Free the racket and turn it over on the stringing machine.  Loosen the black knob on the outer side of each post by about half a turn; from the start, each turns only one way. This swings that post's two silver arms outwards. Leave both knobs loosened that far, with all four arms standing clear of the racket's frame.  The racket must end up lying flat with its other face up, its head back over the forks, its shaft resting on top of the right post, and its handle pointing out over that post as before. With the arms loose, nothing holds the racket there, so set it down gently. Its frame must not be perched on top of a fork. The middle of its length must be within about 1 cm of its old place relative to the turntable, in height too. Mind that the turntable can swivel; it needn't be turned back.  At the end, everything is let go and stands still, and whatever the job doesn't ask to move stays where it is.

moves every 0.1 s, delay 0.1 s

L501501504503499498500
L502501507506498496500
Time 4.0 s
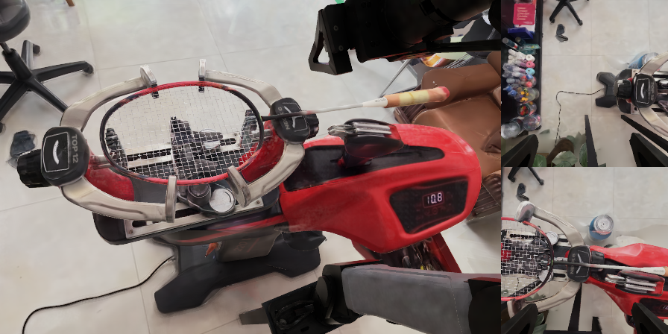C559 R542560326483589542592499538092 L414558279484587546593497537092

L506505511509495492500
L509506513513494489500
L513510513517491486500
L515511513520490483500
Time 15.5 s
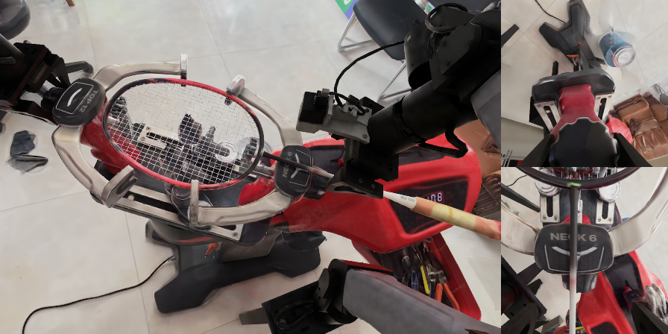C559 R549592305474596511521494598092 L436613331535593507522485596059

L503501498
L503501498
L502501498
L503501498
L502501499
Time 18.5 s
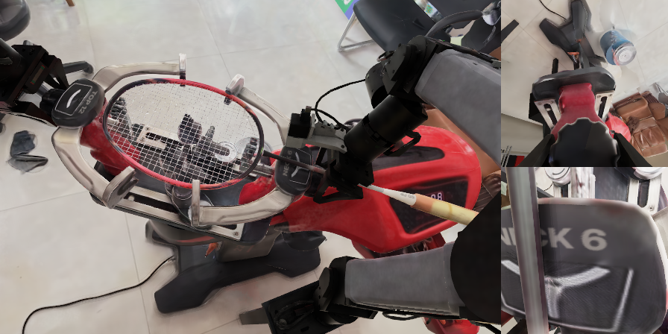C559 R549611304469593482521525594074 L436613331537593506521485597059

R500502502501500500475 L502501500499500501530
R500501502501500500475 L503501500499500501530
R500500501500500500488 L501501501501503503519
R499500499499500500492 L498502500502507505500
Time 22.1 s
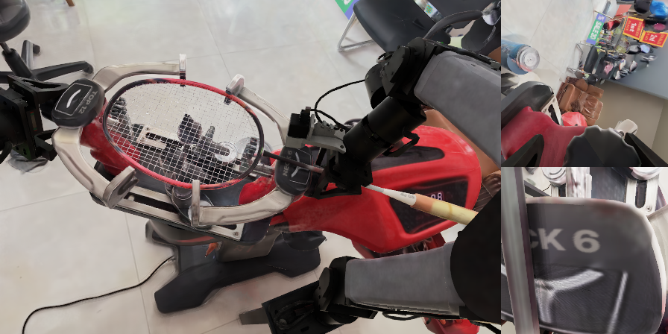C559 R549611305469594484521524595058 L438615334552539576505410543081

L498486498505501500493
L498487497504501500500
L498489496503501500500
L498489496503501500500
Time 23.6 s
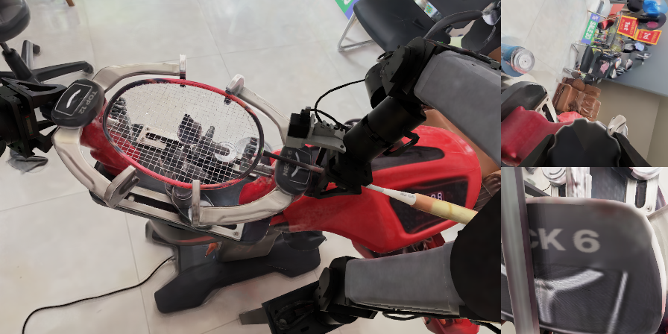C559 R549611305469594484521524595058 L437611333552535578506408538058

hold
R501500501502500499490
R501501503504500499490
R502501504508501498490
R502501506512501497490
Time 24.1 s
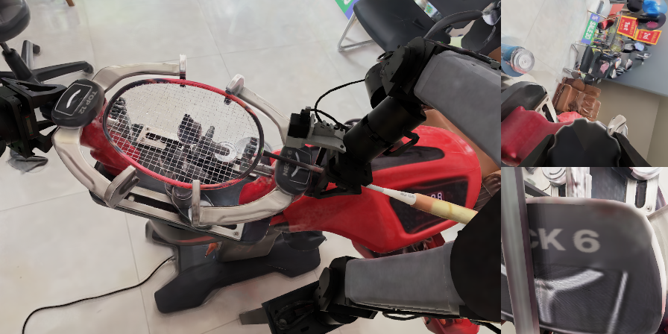C559 R549611305469594484521523595058 L437611333552535578506408538058

R502501508517501495490
R503501509521501494490
R504500510523501494490
R504499510524501493490
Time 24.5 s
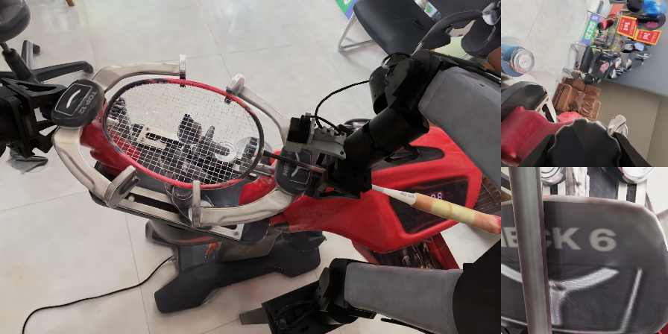C559 R550611305471596499521508597058 L437611333552535578506408538058

R504499510524502493490
R504498510525502492490
R504497510525502492490
R504497509524502492490
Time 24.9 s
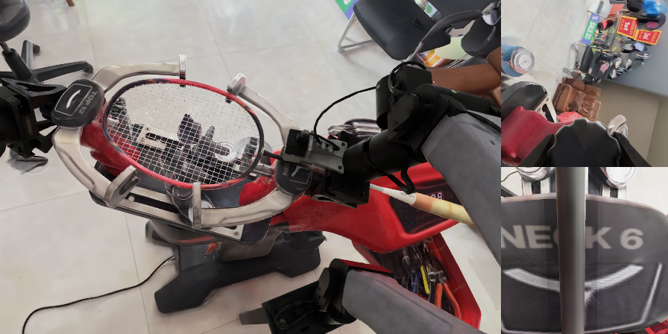C559 R550611306475595517521488597058 L437611333552535578506408538058

R504496509524503493490
R504496508524503493490
R504496507522503493490
R504497506521503494490
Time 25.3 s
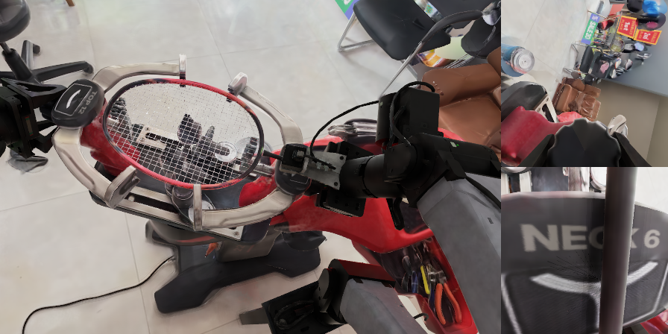C559 R550611306480591537520467592058 L437611333552535578506408538058

R503497504517502495490
R503498503515502496490
R502498502511502497490
R501499501508501498490
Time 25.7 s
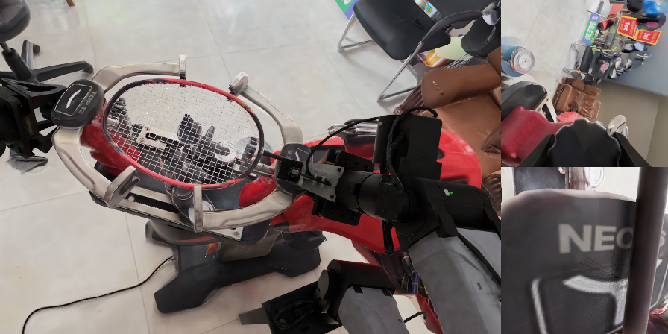C559 R550611306483584552518451585058 L437611333552535578506408538058

R501499500505502498530
R501498501504502499530
R502497502504502498520
R504493506507502498500
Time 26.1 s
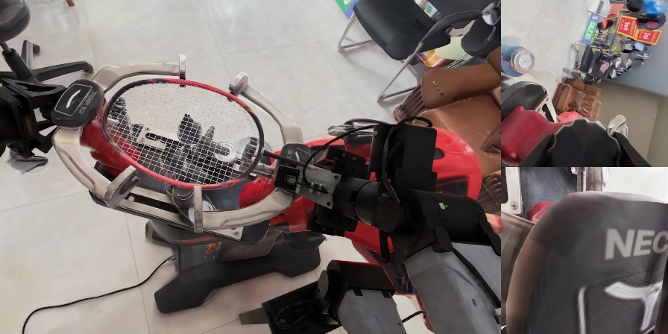C559 R549613304483585550518453586087 L437611333552535578506408538058

R504492508508502498500
R504492508508502498500
R503493507505501498500
R502494506502501499500
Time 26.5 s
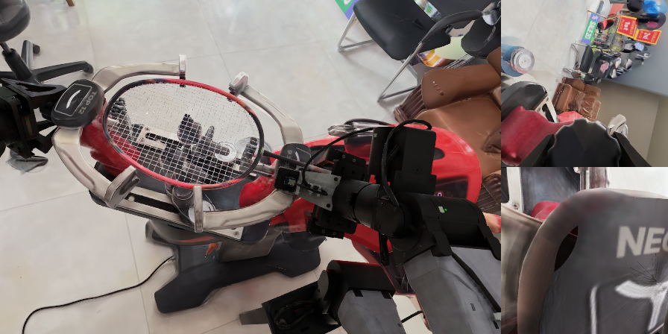C559 R549613304484584552519451585087 L437611333552535578506408538058

R501496504497500500500
R500497502493500502500
R500495501489499503500
R499492500486499504500
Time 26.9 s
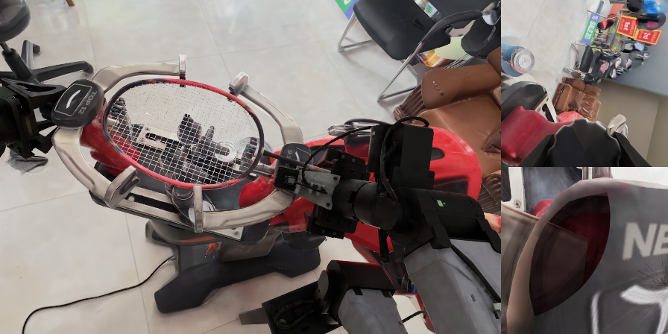C559 R549614303483587546519458588087 L437611333552535578506408538058

R498491499484499505500
R497492498482498506500
R496492497481498507500
R496492496481498507500
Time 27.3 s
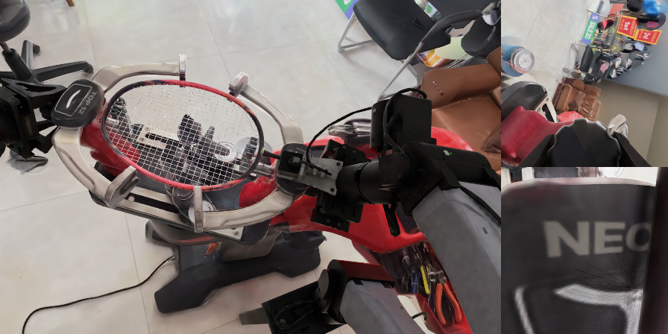C559 R550613304481594529523476594087 L437611333552535578506408538058

R496492495481497507500
R496493494480497507500
R496492494480497508500
R496492494480497508500
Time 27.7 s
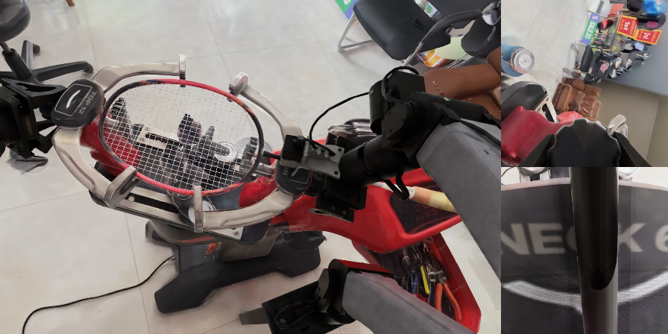C559 R550613304477597511523494597087 L437611333552535578506408538058

R496493494480498508500
R496492495481498508500
R496493496484498507500
R497493496487498507500
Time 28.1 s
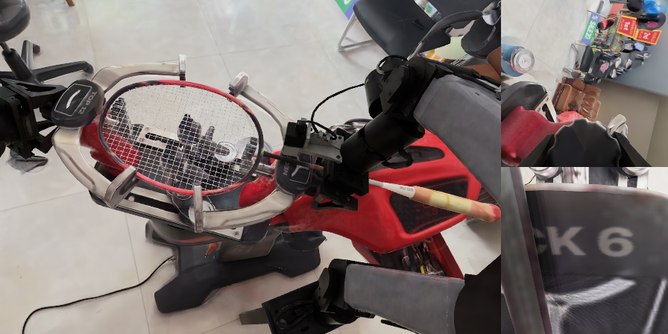C559 R550613305474596494524513596087 L437611333552535578506408538058

R497494496490498506492
R497494497492498505492
R497494497494498505489
R497493496496498505493
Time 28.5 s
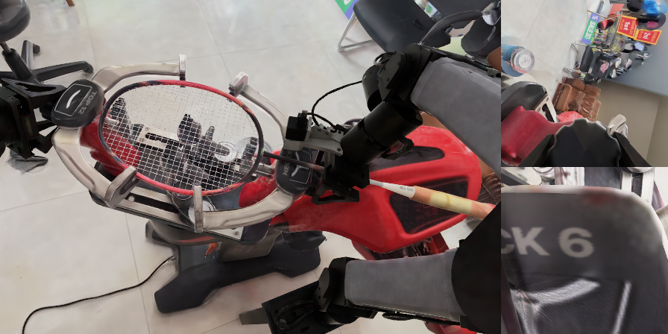C559 R550613306472595487523520595079 L437611333552535578506408538058

R497493495496498505500
R496493495496498504500
R496493495496498504500
R496494495496498504500
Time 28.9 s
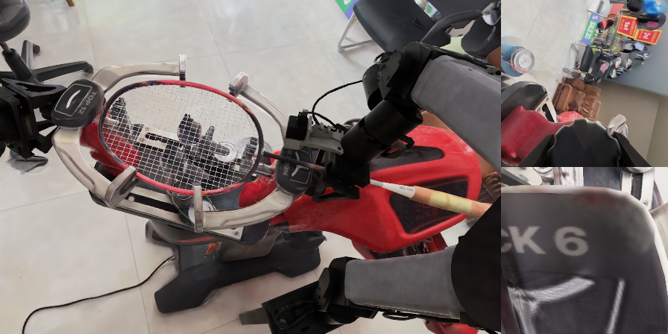C559 R550613306472595486523521595074 L437611333552535578506408538058

R497495495497499504476
R498497495497499503476
R499498497498500502488
R499499497499500501494
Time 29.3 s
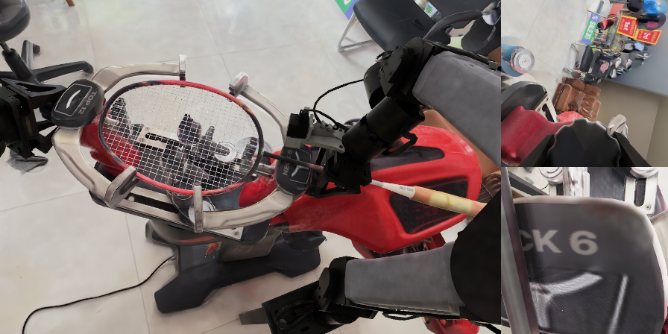C559 R550612305470594484522524595056 L437611333552535578506408538058

R499499497499500501494
R499499497500500501494
R499499497
R499499497
R499499497
R499499497
R499499497
R499499498
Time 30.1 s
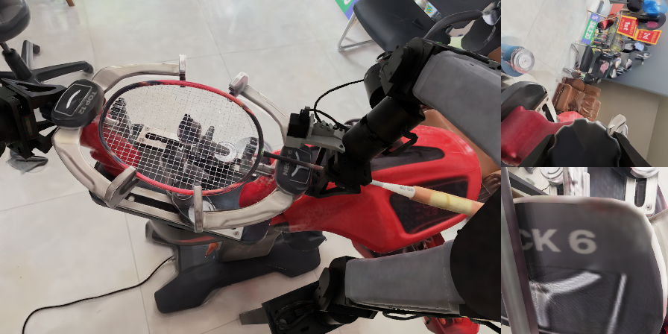C559 R550612305469594484522524595056 L437611333552535578506408538058

R499499497
R499499497
R499499497
R499499497
R499499498
R499499498
R499499498
R499499500501499499490
R500500502503499499490
R501500504507500498504
R501500506511500497500
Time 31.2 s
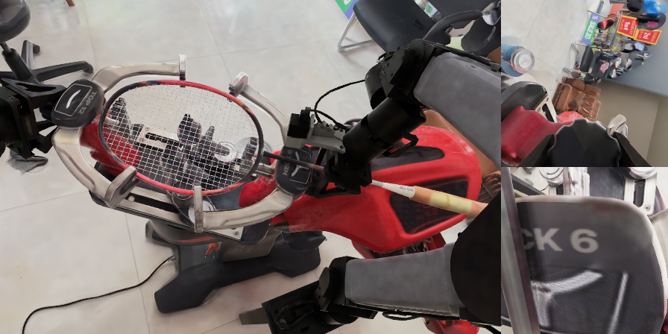C559 R550612305469594486522521595056 L437611333552535578506408538058

R501500507515500496500
R502499509517500495490
R503499509519500494490
R503498510520501494504
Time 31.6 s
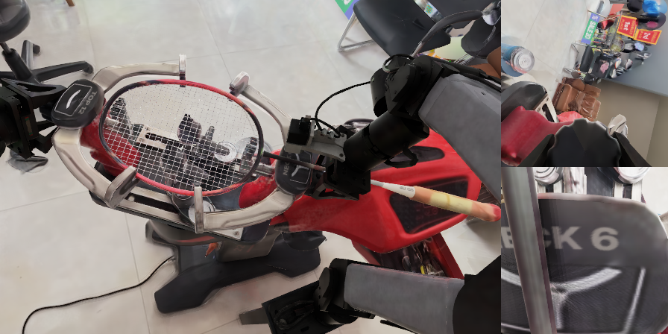C559 R550612306471596499523507597056 L437611333552535578506408538058

R503497510521501493500
R504497509521501492500
R504496509521501492500
R504496509521502492500
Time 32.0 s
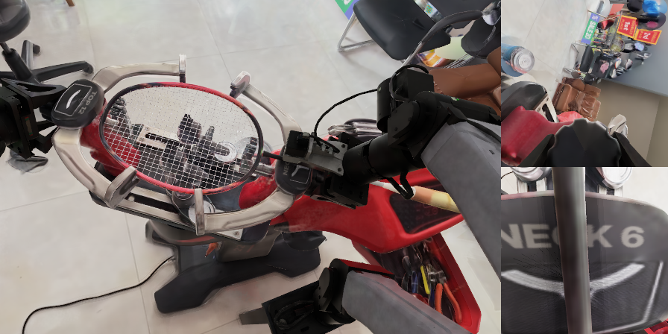C559 R550612306476594523522483596056 L437611333552535578506408538058

R504495508520502492500
R504495507520502492500
R504495506518502493500
R503495505517502493500
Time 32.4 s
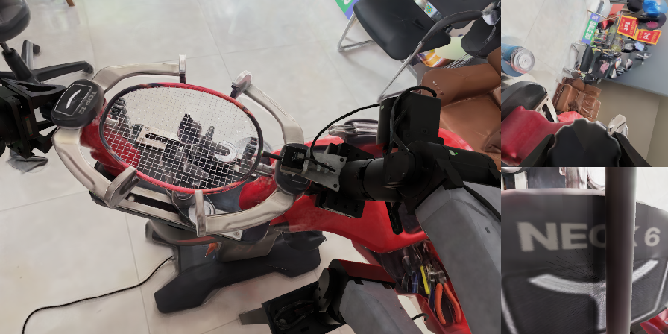C559 R550612306480588542521462590056 L437611333552536578506408538058

R503496504514502494490
R502497503512502495504
R502497502508501496500
R501498501505500497500
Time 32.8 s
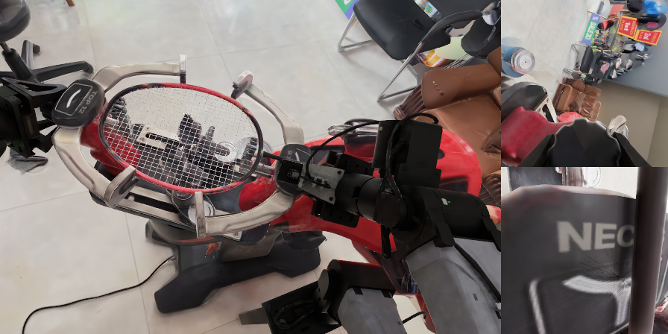C559 R550611306483582555520449583056 L437611334551536578506408538058

R501498501502500498532
R501498501501500498532
R502497506501501498518
R503493515505502498500
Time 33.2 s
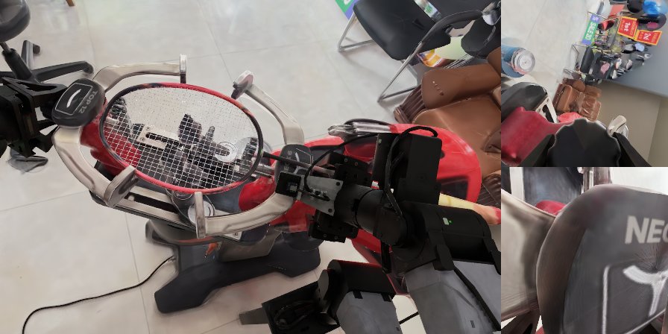C559 R549613302483584552518451585087 L437611334551536578506408538058

R503493517505502498500
R503493517505502498500
R502494515503502499500
R502494512501502500500
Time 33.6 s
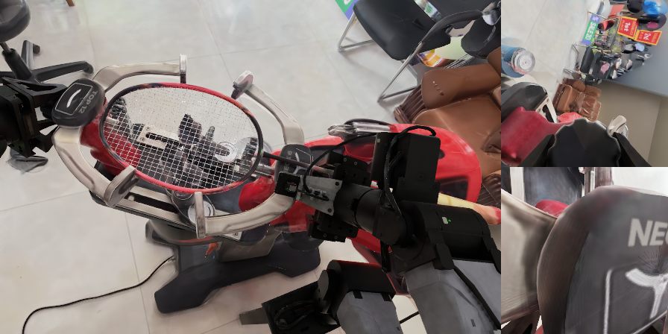C559 R549613302483584552517451585087 L437611334551536578506408538058

R501494509498502501500
R501494507495502502500
R501494506491502503500
R500494504488502504500
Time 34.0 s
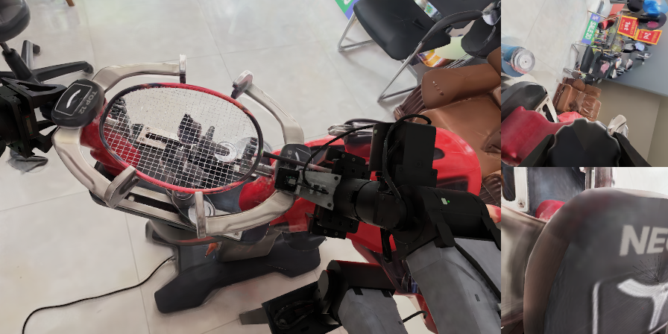C559 R549613303483587546517457589087 L437611333552536578506408538058

R500494503485502505500
R500495501484502506500
R500495501483502506500
R500495500483502506500
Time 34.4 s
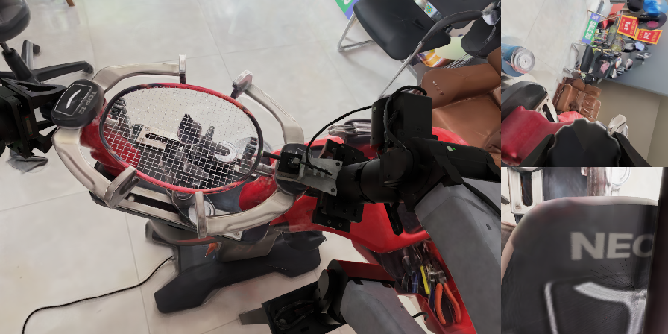C559 R549612303479593529519475595087 L437611333552536578506408538058

R500495500482502505500
R501495500482501505500
R501495500482501505500
R501495500483502505500
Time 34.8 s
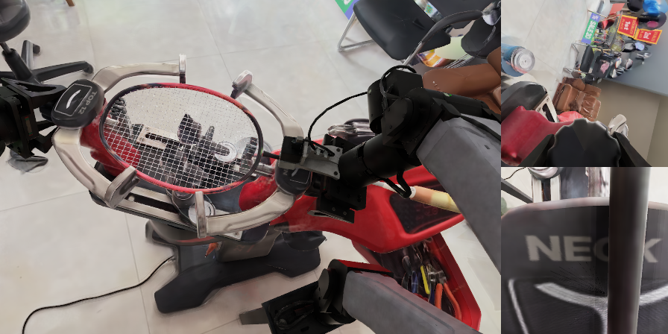C559 R548612302475597505520500598087 L437611333552536578506408538058

R501495501484502505500
R502495502485502505500
R502496504488502504500
R502497506491502503500
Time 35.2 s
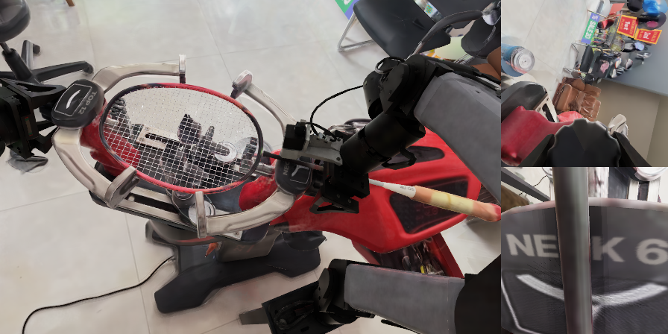C559 R548612302471595489520517596087 L437611333552535578506408538058

R502498507495501502492
R503498508497501502492
R503498507499502501490
R503498506500502501494
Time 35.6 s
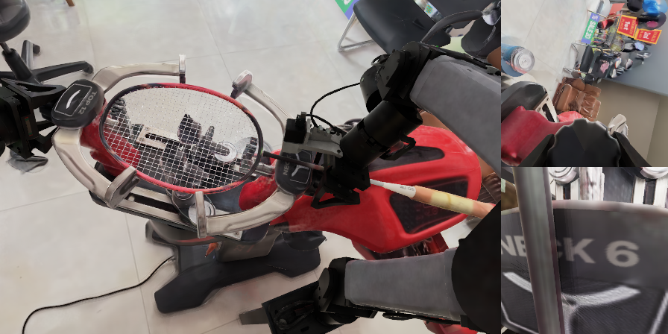C559 R549612303470594482520524595079 L437611333552535578506408538058

R503498505
R503498505
R502498505
R502498505
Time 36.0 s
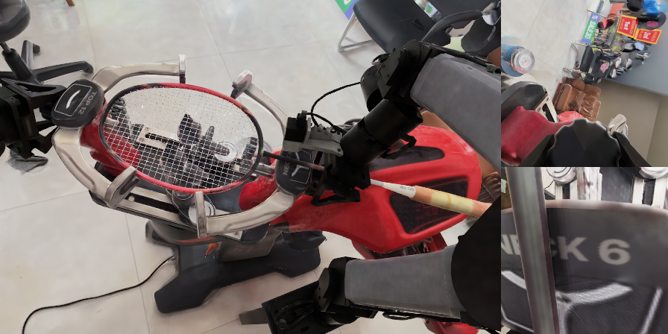C559 R549612304470594482520525595075 L437611333552535578506408538058

R502499504501501501475
R501500503501501501475
R500500499499500501487
R500499497498500500492
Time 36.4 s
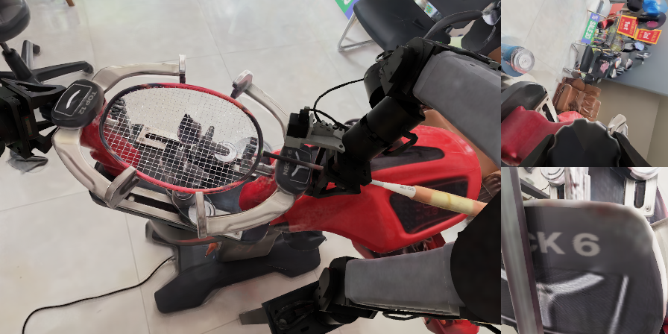C559 R549612305469594484521523595058 L437611333552535578506408538058

R500499497499500500492
R500499497499500500492
R500500497
R500499497
R500500497
R500500497
R500500497
R500500497
R500500497
R500500497
R500499497
R500500497
R500500497
R500500497
R500500497
R500500499501500500490 L500504498497500500490
R500501501503500499490 L500508496493500500490
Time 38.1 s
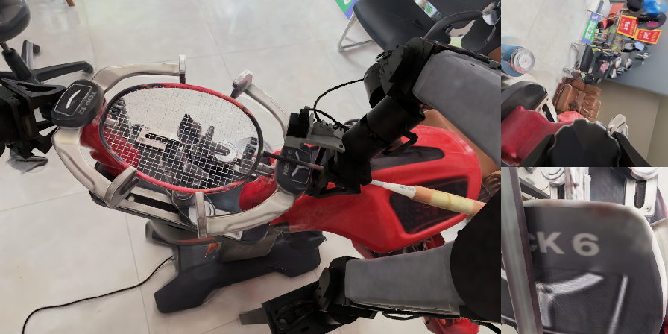C559 R549612305469594484521523595058 L437611333552535578506408538058

R501501504507500498490 L501511493489500500490
R502501505511500497490 L501513492486500501490
R502500507516500496490 L501514490482500501490
R502500509519501495490 L502515488480500502490
